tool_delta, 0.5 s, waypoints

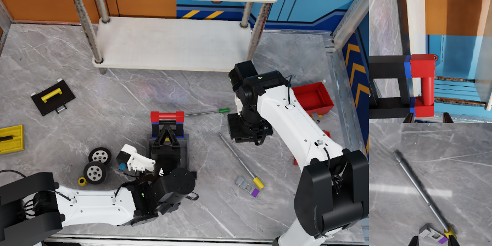R 177 790 336, 4 100 -2, 99 -3 10, 29. L -27 741 330, -1 14 99, 1 -99 14, 28. Camera 890, 2 90 43, 100 -2 0

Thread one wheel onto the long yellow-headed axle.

R460508484502500448501 L500500500500500500501
